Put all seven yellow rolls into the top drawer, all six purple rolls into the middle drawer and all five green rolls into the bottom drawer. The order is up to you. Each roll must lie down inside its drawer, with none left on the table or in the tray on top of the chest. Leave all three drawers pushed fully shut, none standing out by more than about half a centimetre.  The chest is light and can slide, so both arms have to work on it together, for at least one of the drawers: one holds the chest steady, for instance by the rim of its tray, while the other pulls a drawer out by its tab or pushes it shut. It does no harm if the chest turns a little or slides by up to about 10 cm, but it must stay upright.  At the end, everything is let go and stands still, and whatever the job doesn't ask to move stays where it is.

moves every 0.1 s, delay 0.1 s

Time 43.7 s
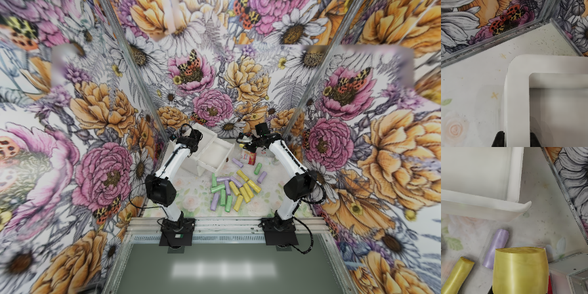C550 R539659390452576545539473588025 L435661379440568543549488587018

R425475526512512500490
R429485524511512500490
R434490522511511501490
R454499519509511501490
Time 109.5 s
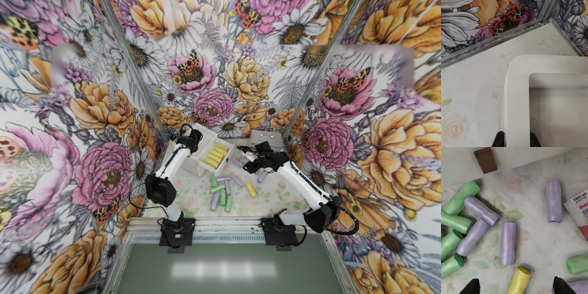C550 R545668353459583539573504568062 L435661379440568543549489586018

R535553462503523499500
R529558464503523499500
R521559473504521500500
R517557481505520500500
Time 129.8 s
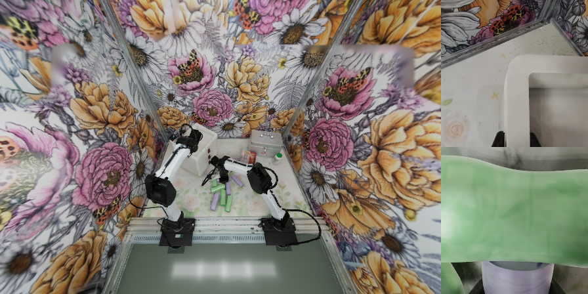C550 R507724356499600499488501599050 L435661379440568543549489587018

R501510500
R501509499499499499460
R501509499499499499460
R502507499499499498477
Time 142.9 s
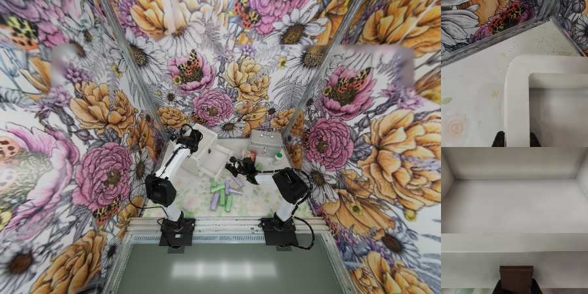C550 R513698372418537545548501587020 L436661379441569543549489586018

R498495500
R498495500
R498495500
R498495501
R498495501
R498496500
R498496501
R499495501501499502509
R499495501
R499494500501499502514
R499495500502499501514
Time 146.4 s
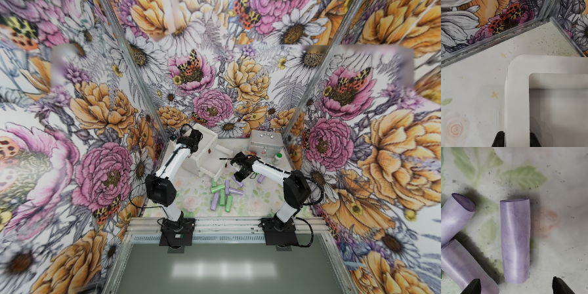C550 R537704352485598513576503565060 L436661379440568543549489586017

R502503498
hold
hold
hold
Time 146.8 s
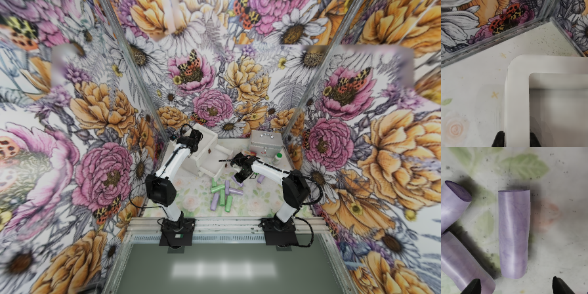C550 R538705351488599511575501567061 L436661379440568543549489586017

R499499501
R499499501
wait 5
R495511505506501506500
R490524509512501511500
R489537510513501512500
R486537513513501512500
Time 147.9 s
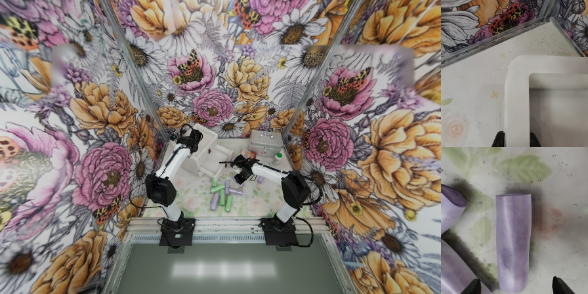C550 R538712351486598514575501566061 L436661379440568543549489586017

R482526517512500511500
R483522516509500509500
R488520510505500506500
R492517504503500504500
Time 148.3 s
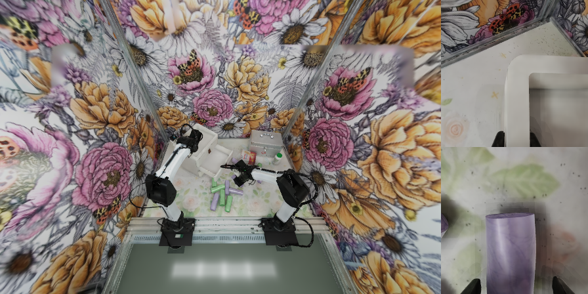C550 R536721354479595524575500566061 L436661379440568543549489586017

R495512501501500503500
R496509499
R497506498500500501460
R498505496499500501460
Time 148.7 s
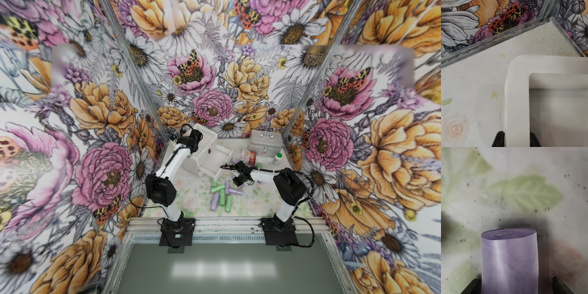C550 R535723356477594526575500566052 L436661379440568543549489586017

R499503495499500501467
R500501495499500500485
R500499495499500500486
R500497495499500500486
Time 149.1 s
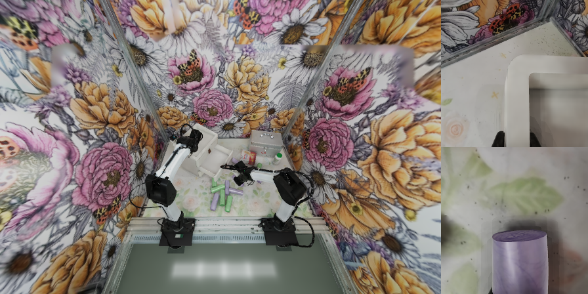C550 R534723356477594526575501566025 L436661379440568543549489586017

R500486495
R500476495
R501459494499503502490
R500445495500507504490
R498428494500517509490
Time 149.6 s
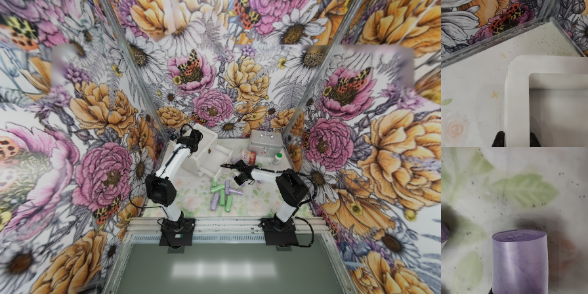C550 R535718355477594525576501564025 L436661379440568543549489586017

R498419492498526512490
R488417494496534514490
R479419497494538516490
R465431505492542518490
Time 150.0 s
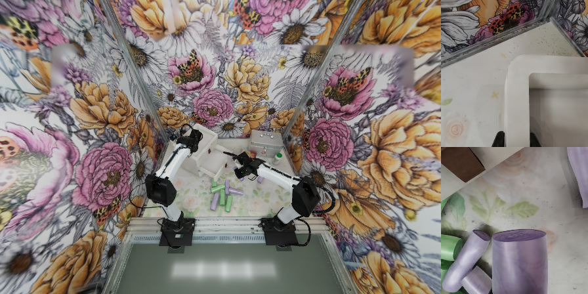C550 R530692357471590533588512546025 L436661379440568543549489586017

R458444511490545519490
R450464520488546519490
R445478524488546519490
R443488527489544519490
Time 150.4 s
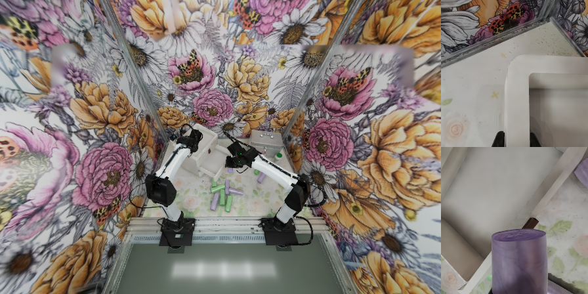C550 R515673361465585539594532514025 L436661379440568543549489586017

R442493530491542520490
R447501529493537518490
R452509527494533516490
R467515519495526512490
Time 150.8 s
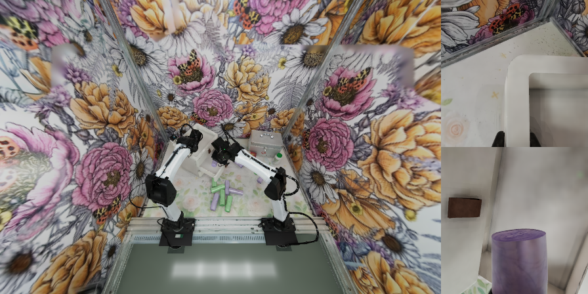C550 R492672372464582544581551472025 L436661379440568543549489586017

R478517514497521509490
R491509508499514506490
R494498508502509505490
R497494507504505503490
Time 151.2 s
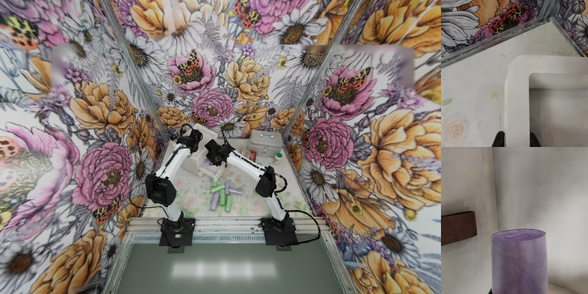C550 R485679374466583545571554454024 L436661379440568543549489586017

R498494506504503502490
R498495505504502501490
R499496504503502500490
R500497503503502500490
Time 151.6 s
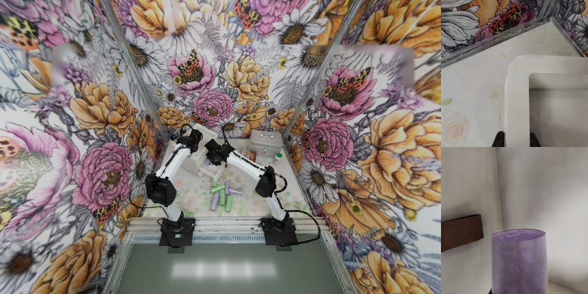C550 R485678375466582547568556453024 L436661379440568543549489586017

R500497502
R499498501
hold
hold
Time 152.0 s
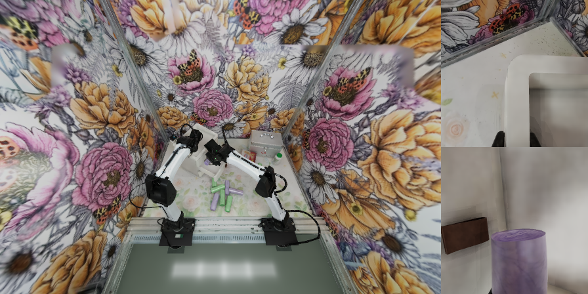C550 R485677376466580549568557453024 L436661379440568543549489586017

hold
R498513501
R495526503
R492537504
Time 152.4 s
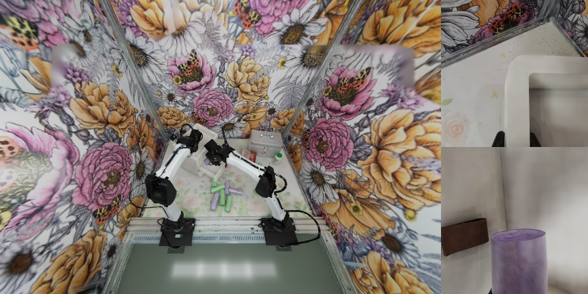C550 R484679376467581549568557453024 L436661379440568543549489586017

R489538505
R487534506
R488533506
R489529506501500502490
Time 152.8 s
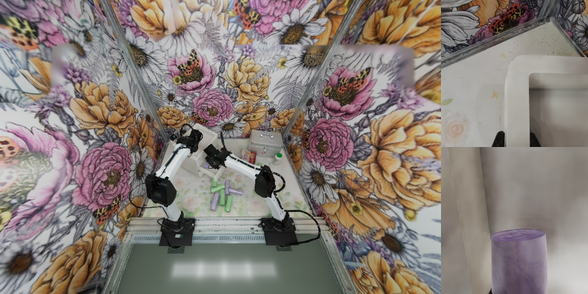C550 R483690377467581548568556453024 L436661379440568543549489586017

R491525505
R492521504
R493520503
R495517502
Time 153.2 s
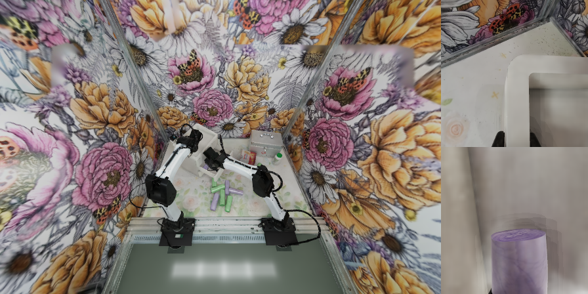C550 R480696378466580549567558453024 L436661379440568543549489586017

R497514501
R499510501499500499519
R500506500499500499519
R500505500499500499514
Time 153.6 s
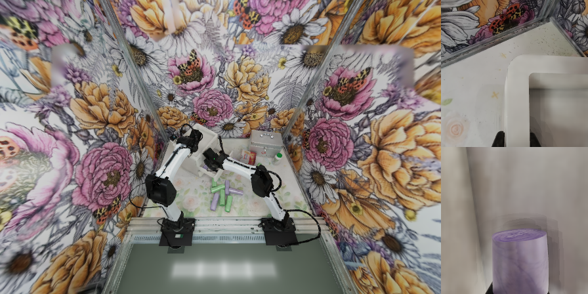C550 R480698378465579550567559454035 L436661379440568543549489586017

R500503500
R504496498
R507489496
R511481494
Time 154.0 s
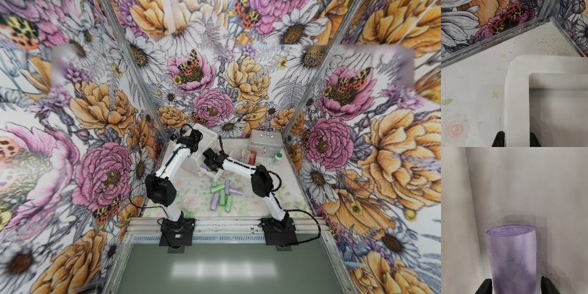C550 R480698378465579550567558454042 L436661379440568543549489586017

R516472491
R520459489
R524449487
R533441486499500499509
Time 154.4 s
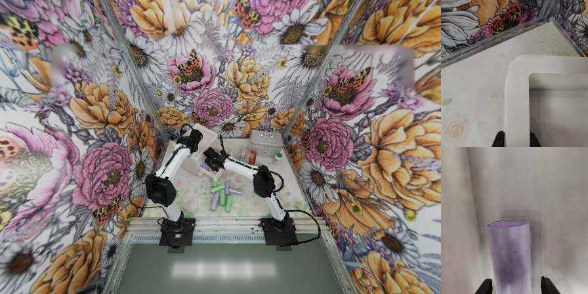C550 R482693376466580549567558453042 L436661379440568543549489586017

R541439484496500497509
R560442484492500494505
R577444486490500493500
R594458485487499491500
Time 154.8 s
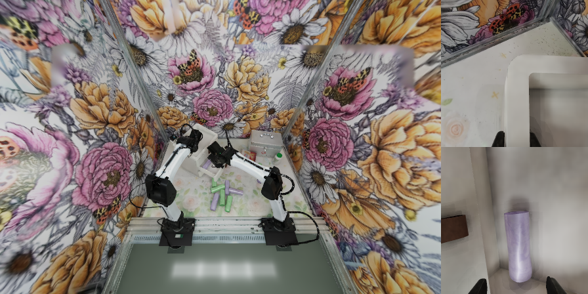C550 R492677373468581548567556451051 L436661379440568543549489586017

R600470482484498490500
R600490478482497489500
R598508475480496488500
R594525473478495488500
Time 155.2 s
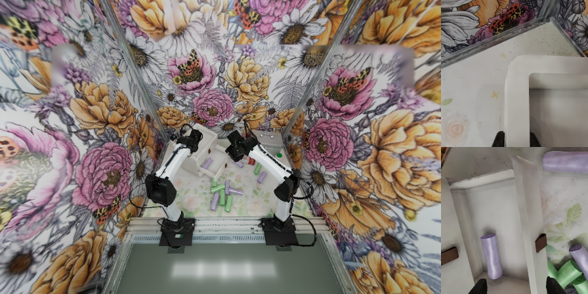C550 R522666373476588541568545443051 L436661379440568543549489586017

R590529474479495489500
R585535475480495491500
R580537477482495492500
R574542478484494493500
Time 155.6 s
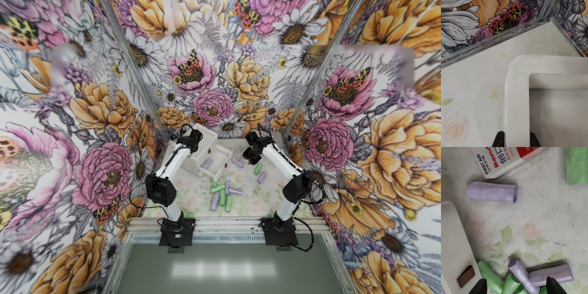C550 R553678369489597522571523434051 L436661379440568543549489586017

R570546481485494494500
R560547484488494495500
R552546489491495496500
R537539493494495497500
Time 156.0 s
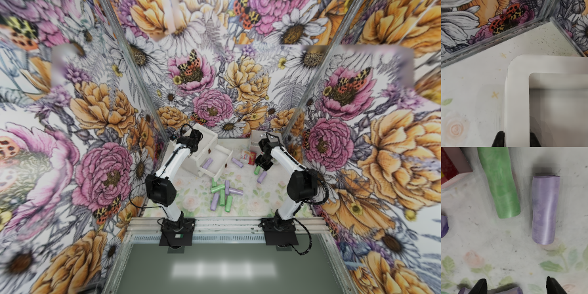C550 R576694364497600506572506431051 L436661379440568543549489586017

R526534496495495497500
R514522499497496499500
R508511498497497500500
R505504497
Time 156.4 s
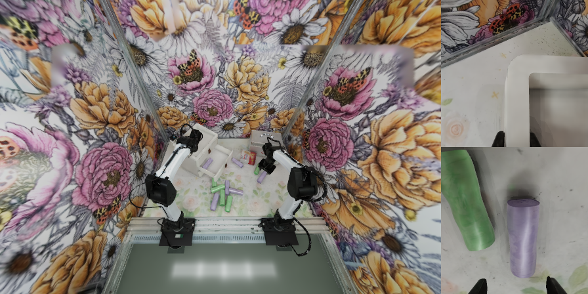C550 R583704364500600503574502433051 L436661379440568543549489586017

R504502495
R503502494497499500500
R504501493496500500500
R503501493496500500500
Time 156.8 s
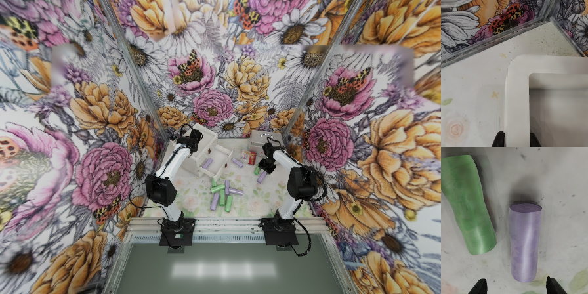C550 R584704365500600504575503434051 L436661379440568543549489586017

R502501493497500501500
R500501494
R499500496
R499500497
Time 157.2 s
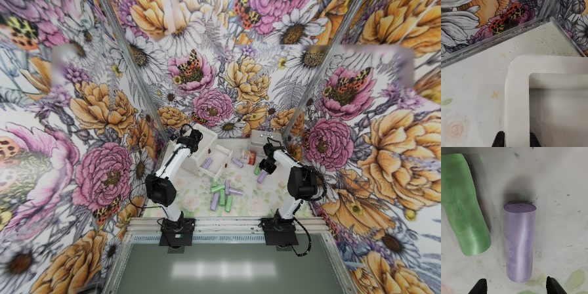C550 R585705364500600502575501434051 L436661379440568542549489586017

R499499498
R499499499
hold
hold
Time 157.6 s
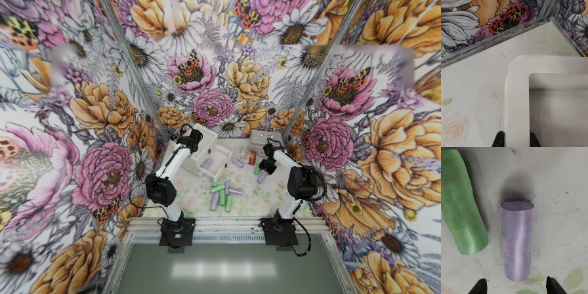C550 R585705363500600501575501434051 L436661379440568542549489586017

R499498500
hold
R499498501
R500498501
R500498501
R500498501
R499514500501499499510
R499529498501498499510
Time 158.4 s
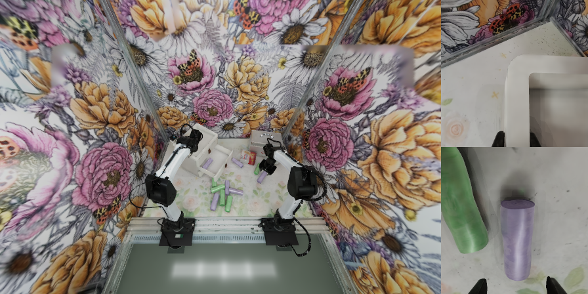C550 R584705363499600501575501434053 L436661379440568542549489586017

R499541499501497499506
R500543504502498500500
R499537510503498500500
R499533511503499500500
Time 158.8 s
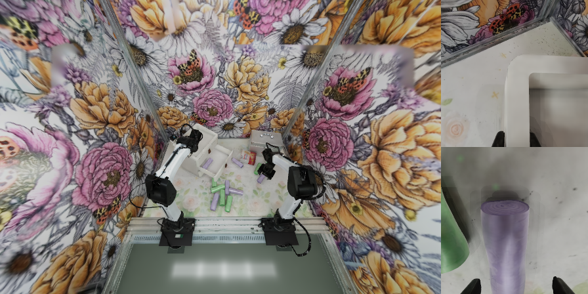C550 R585715359500600499576500435061 L436661379440568542549489586017

R498526510
R498521509
R498517507
R499514505
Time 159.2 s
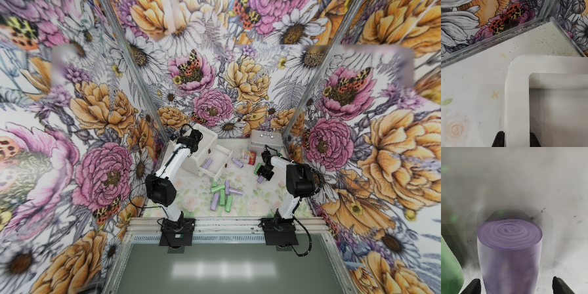C550 R585721361499600502576502435061 L436661379440568542549489586017

R499511503499499499460
R499508502499499499460
R499506501499499499467
R499505501499499499486
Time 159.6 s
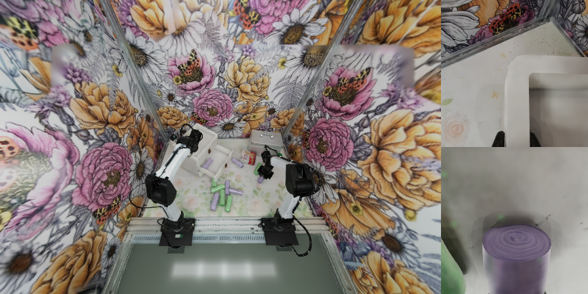C550 R585722362499600503576502435024 L436661379440568542549489586017

R499503501498499499487
R499501501498499499487
R499489501498499499487
R499478501
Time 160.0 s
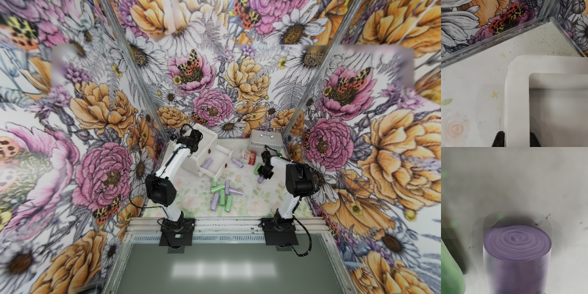C550 R585722361499600502576502435023 L436661379440568542549489586017

R494465505503492502490
R488456507507485504490
R475448511515470508490
R463445516520457510490
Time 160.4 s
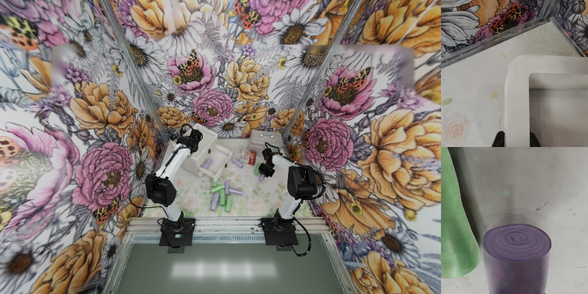C550 R584713362497600505581505441023 L436661379440568542549489586017

R453448519523448509490
R449451522526443508490
R447455523528441504490
R447456525531441502490
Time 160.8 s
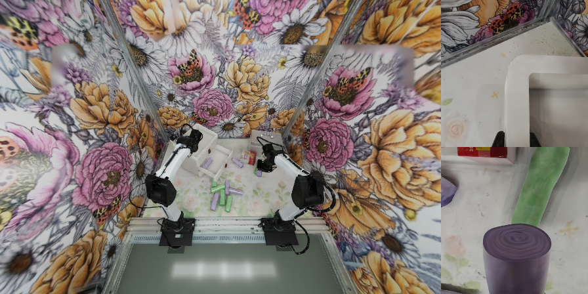C550 R572698366482596521597521486023 L436661379440568542549489586017

R445455529534441499490
R444454531537441498490
R443455532538442495490
R442455531539442493490
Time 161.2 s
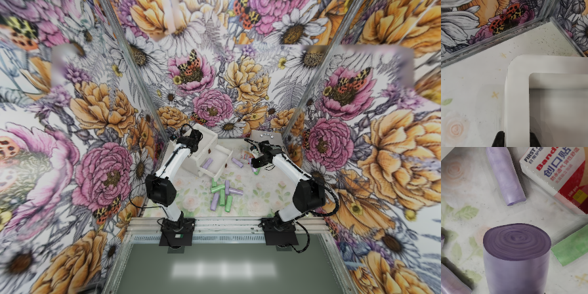C550 R558688370468589531588516545023 L436661379440568542549489586017

R439457532540443491490
R438461533540444489490
R436469533539445486490
R435474532538445484490
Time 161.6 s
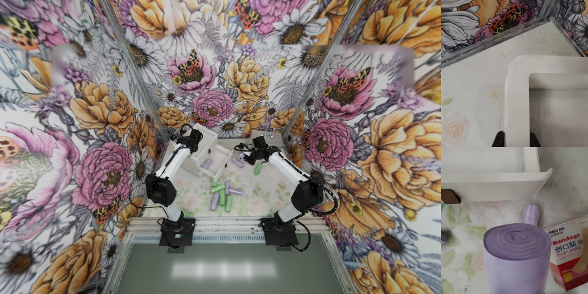C550 R542676377456581540550485585023 L436661379440568542549489586017

R432478532538445483490
R430480532538445483490
R426488532537446482490
R424495531536446481490
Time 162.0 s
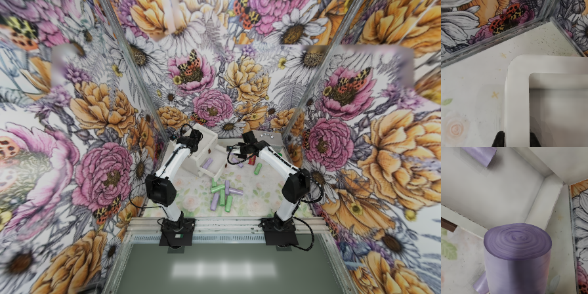C550 R523671385448576540496452587023 L436661379440568542549489586017

R429508528531449482490
R436519524527453482490
R453526516520463486490
R466529510514470489490
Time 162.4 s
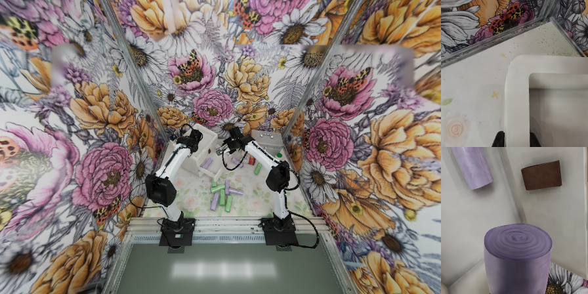C550 R503673395444574536450434557023 L436661379440568542549489586017

R478520503508480494490
R483508502506487498490
R486502500504492500490
R487500500502495502490
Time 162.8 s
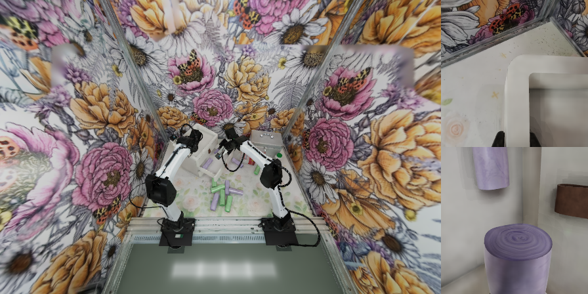C550 R499679396444577532435436541023 L436661379440568542549489586017

R487500500501496502490
R487501500501497502490
R489502500501497502490
R492504499
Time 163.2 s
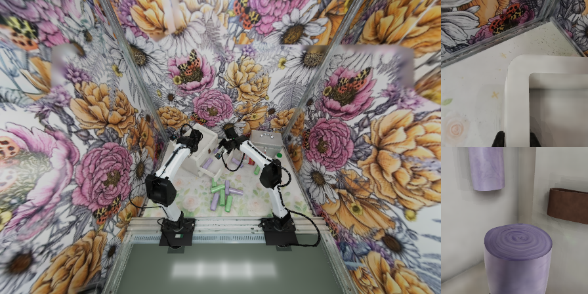C550 R498678396443576531434435538023 L436661379440568542549489586017

R495503501
R498501503
R499500503
R500499502
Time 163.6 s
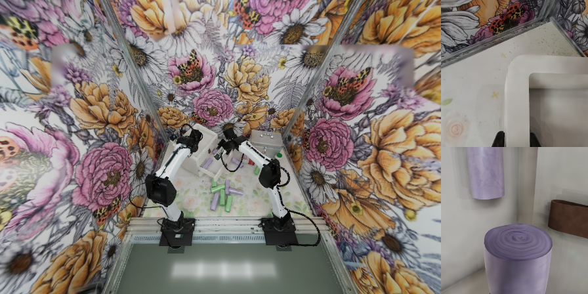C550 R496679396442576530434435537023 L436661379440568542549489586017

hold
hold
hold
hold
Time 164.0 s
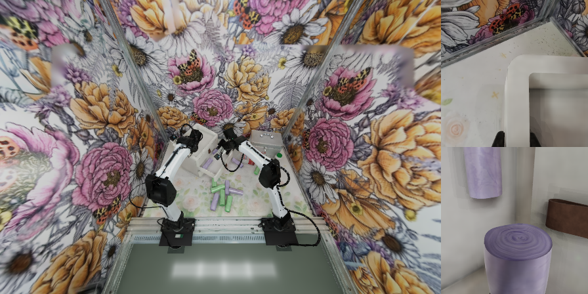C550 R496679396442575531435434537023 L436661379440568542549489586017

R497512503
R492524507
R488537510
R486547509498501499490
R487544507497501499490
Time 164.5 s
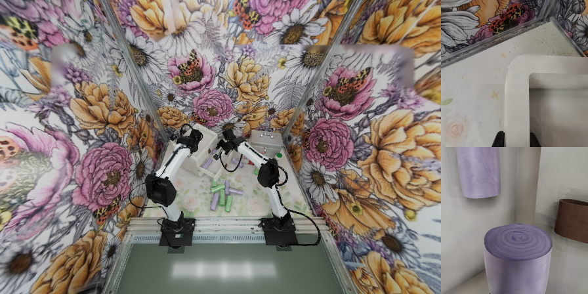C550 R494684399441574531435433536023 L436661379440568542549489586017

R489535507
R491524507
R493518507
R494514506
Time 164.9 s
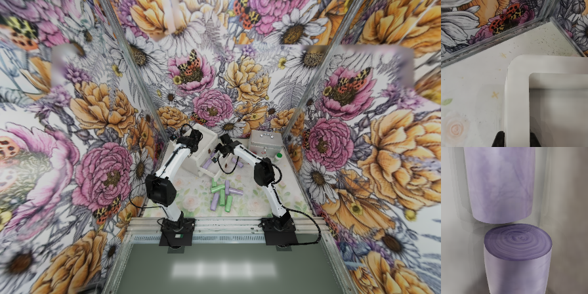C550 R491696401442576529434435537023 L436661379440568542549489586017

R494514504
R495510503
R496506501
R498502500500502500520
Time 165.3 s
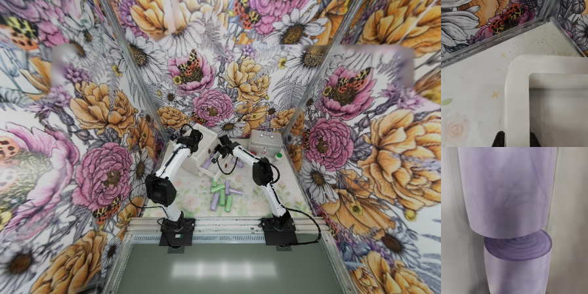C550 R489700402441575530434434537023 L436661379440568542549489586017

R499500500499502499520
R500500499499502499515
R504504497497503497500
R508497496497502497500
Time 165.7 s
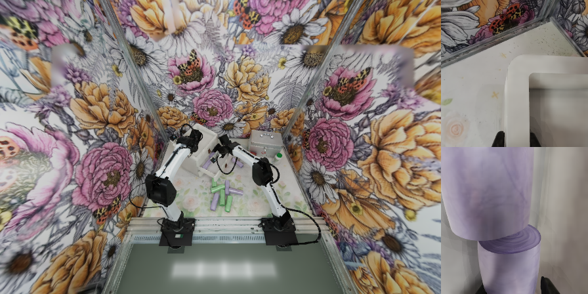C550 R488698403440573531435432535042 L436661379440568542549489586017

R512490494497502497500
R516481491498502498500
R519472490499502498500
R525460486499502498500
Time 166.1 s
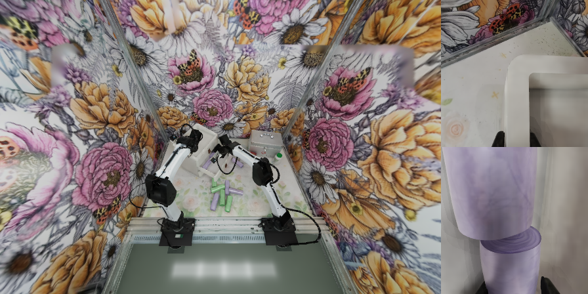C550 R488698402440574530435433536042 L436661379440568542549489586017

R527449485
R528445479500501497510
R527448474498501495510
R520454451496499489505
